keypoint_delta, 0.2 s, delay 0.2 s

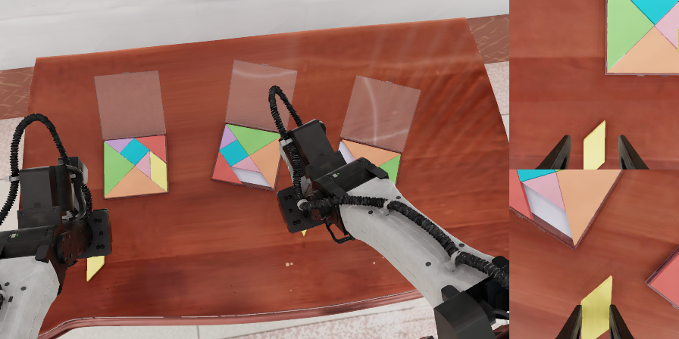R 78 811 264, -14 96 23, 93 5 35, 25. L -266 807 224, -6 93 37, 99 2 11, 44. Camera 858, 0 93 38, 100 0 0

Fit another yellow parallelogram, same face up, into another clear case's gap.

R477488532479491492444490509 L500508492508503488499504488
